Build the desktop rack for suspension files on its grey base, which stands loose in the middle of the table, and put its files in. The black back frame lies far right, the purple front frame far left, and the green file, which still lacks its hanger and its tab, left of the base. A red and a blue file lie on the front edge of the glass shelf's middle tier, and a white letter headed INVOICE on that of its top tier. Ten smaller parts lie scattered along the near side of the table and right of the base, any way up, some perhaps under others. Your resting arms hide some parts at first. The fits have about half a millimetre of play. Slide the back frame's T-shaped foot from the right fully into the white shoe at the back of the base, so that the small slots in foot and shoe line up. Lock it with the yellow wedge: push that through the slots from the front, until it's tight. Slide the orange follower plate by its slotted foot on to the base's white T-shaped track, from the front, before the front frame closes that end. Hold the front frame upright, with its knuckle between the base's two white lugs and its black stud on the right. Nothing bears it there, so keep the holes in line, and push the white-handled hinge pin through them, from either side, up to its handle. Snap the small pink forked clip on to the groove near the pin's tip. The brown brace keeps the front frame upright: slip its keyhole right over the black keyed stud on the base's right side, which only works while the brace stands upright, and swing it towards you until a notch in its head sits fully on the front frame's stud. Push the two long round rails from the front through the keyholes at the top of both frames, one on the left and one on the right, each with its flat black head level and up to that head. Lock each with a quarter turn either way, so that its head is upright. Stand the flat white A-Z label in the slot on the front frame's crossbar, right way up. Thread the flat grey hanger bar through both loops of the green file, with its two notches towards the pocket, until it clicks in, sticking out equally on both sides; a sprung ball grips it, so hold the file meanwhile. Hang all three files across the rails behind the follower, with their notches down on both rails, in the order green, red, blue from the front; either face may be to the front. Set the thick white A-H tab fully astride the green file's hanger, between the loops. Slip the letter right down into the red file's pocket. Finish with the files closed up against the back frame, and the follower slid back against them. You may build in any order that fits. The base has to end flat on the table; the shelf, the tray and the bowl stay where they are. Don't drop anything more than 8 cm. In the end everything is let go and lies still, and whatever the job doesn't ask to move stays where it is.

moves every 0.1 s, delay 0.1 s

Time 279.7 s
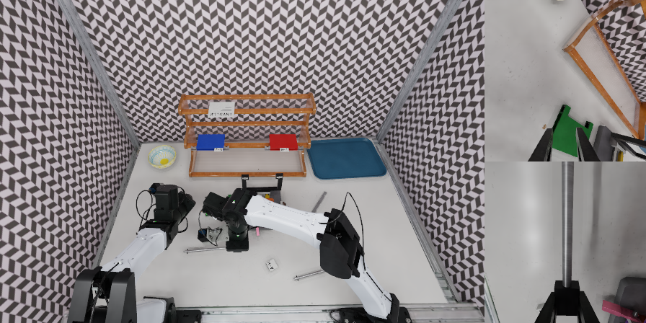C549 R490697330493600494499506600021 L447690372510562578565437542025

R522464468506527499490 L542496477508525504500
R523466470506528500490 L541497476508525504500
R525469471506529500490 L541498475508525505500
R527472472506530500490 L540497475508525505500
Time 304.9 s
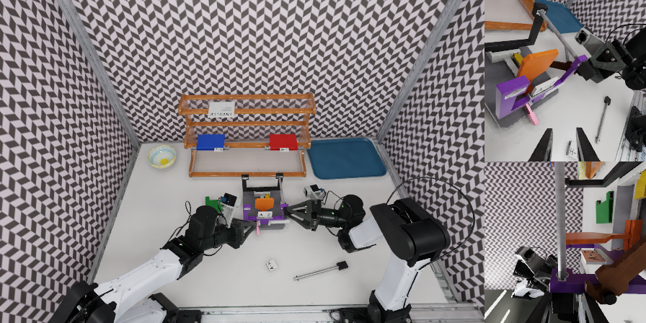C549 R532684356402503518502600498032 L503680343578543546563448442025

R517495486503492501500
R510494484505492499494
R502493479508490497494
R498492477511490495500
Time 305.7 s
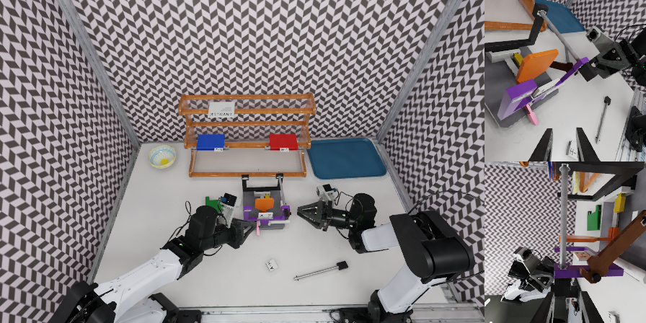C549 R540683355404510526511599505027 L503680343578543546563448442025

R499503476511491490500
R498504474510490489500
R498504474511490489500
R498503473511489488500
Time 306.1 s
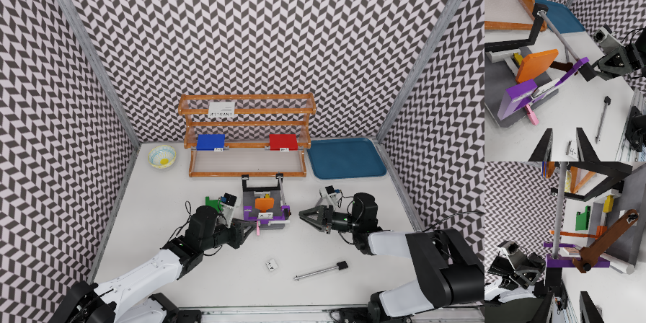C549 R542686352406520528525596514027 L503680343578543546563448442025

R498502473512488488500
R498502472512487486500
R497500473513486486500
R497499472514485485500
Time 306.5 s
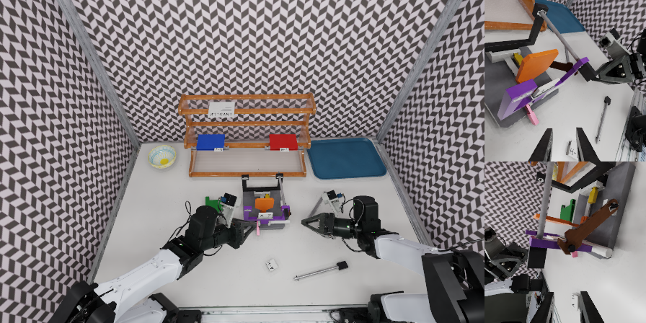C549 R544690347411535529542588522027 L503680343578543546563448442025

R496499470514483484500
R496500469514481483500
R495499470514480483500
R495499471513479484500
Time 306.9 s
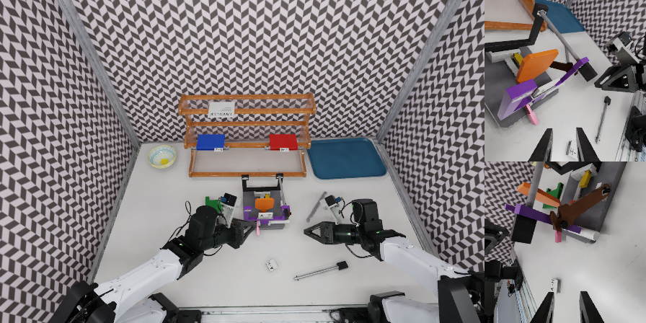C549 R547693341418551526558574535027 L503680343578543546563448442025

R495499472512479484500
R495498473512478485500
R494497474511478486500
R494496476511477487500
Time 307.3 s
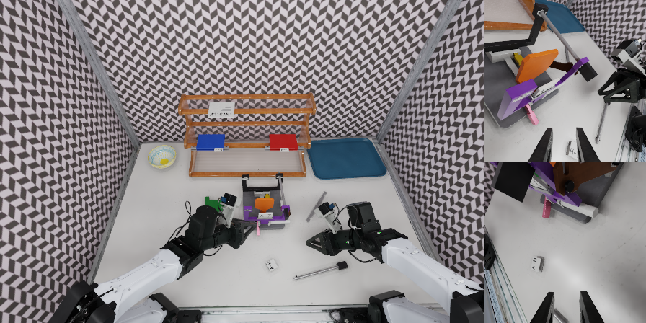C549 R549697334429567521567554551027 L503680343578543546563448442025

R494495477510477487500
R493495479510476488500
R493494480509476488500
R492495481508475489500
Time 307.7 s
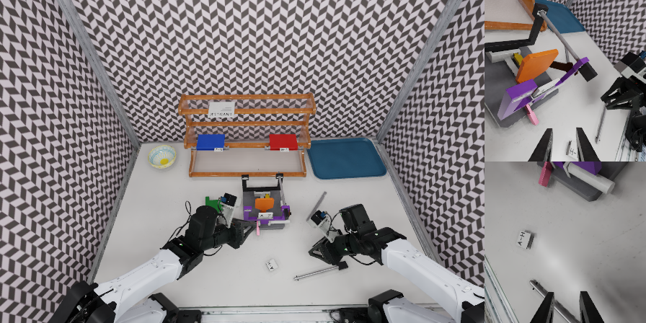C549 R551700328442580515565535567027 L503680343578543546563448442025

R492494481507475490500
R492495482506475490500
R491496482505475490500
R491496483504475490500
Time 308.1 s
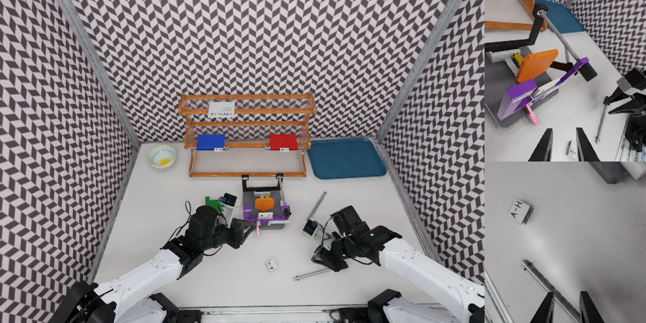C549 R552702324456589511555517582026 L503680343578543546563448442025

R490497484503475491500
R490497485502475491500
R490497485501475491500
R490497485501475492500
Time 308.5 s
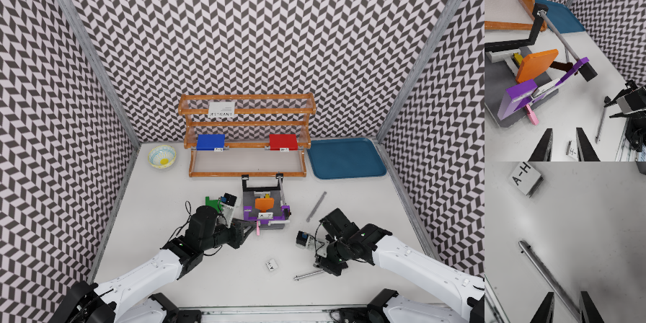C549 R553704321471595508537504593026 L503680343578543546563448442025

R490497485500475492500
R490497485499475492500
R489497486498474492500
R489497487497474492500
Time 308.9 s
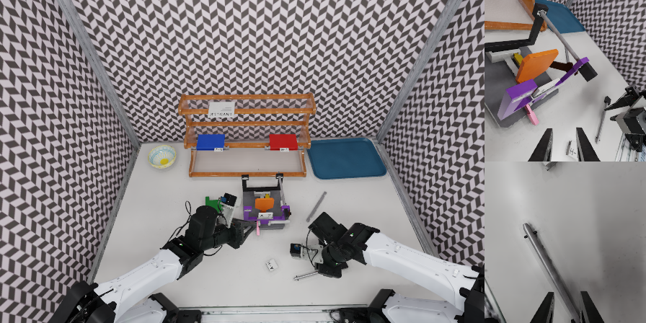C549 R554705319485599507515496599026 L503680343578543546563448442025

R490497487496475491500
R490498487495475491500
R490498486494475491500
R490497487494481496500
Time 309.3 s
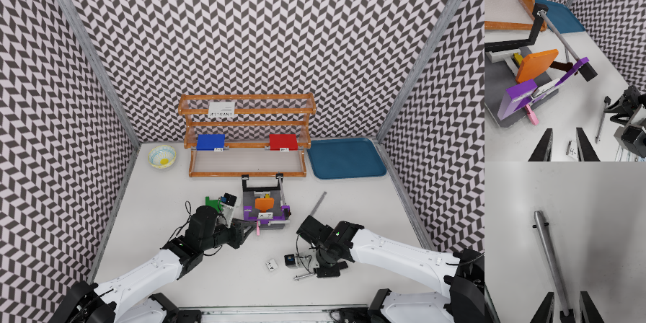C549 R554706319500600507492493599026 L503680343578543546563448442025

R490496487493488500500
R490496487493493504500
R489496487492496505500
R487496487492497505500
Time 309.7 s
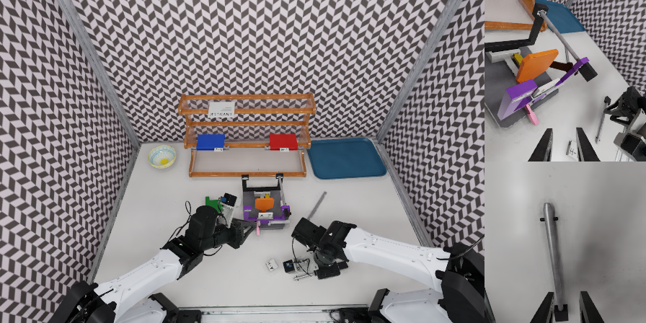C549 R554706319506600507481494598026 L503680343578543546563448442025

R487496487492497506500
R488497487493497506500
R490499488493498505500
R492500489494499504500
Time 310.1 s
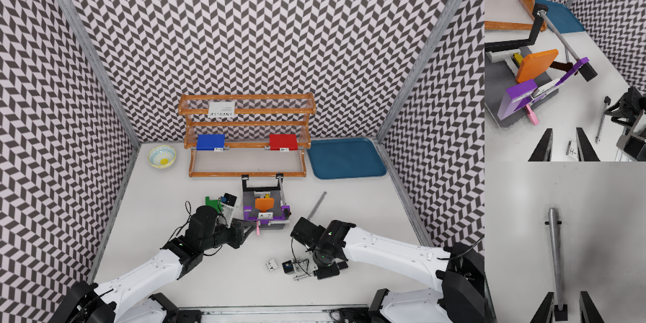C549 R553705318505600506478496598026 L503680343578543546563448442025

R494499493496500504500
R496500496497500503500
R498500498
hold
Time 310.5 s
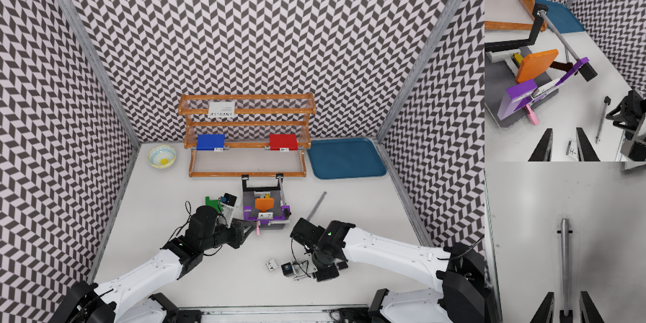C549 R551705315502600501478499597026 L503680343578543546563448442025

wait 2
R501500502
R501500502
hold
R501507501
R500512501
R500516500501501499500
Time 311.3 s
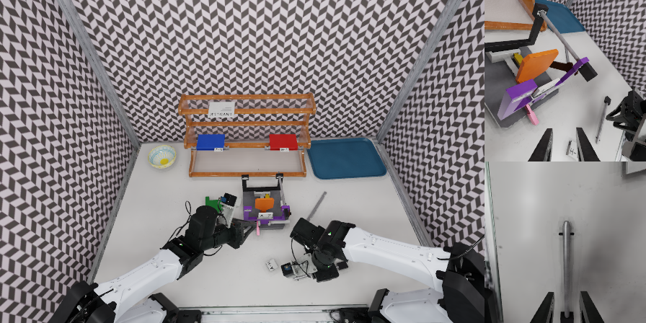C549 R551706315501600500477500597026 L503680343578543546563448442025

R502518499
R502516500
R502515501
R501514501
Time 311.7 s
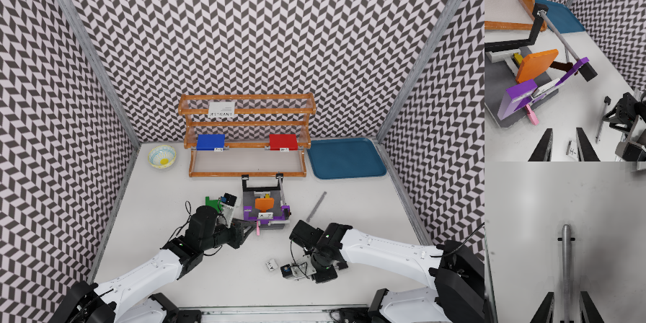C549 R551709315501600500477500597026 L503680343578543546563448442025

R502513500
R502511500
R503511500
R503510500
